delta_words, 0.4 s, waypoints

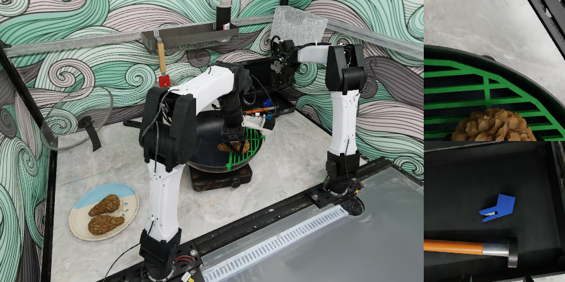R 299 529 1010, -11 86 49, 97 -1 23, 36. L 84 489 564, 25 97 -3, -18 1 -98, 55. Camera 665, 0 64 77, 100 1 0

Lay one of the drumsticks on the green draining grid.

R right 0 tipaway 0 open 1 L right 10 near 9 tipnear 1 cw 1 tipright 4 close 3
